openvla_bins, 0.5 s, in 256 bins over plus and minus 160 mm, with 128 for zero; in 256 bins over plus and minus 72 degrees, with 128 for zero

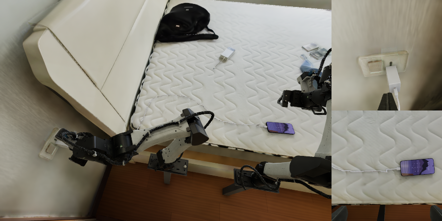R 546 -33 698, 9 9 99, 98 15 -10, 94. L -353 125 591, -91 -11 40, 33 -79 52, 0. Camera 873, 0 -55 -84

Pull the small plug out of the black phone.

128 128 128 128 128 128 255 212 69 165 122 158 146 0
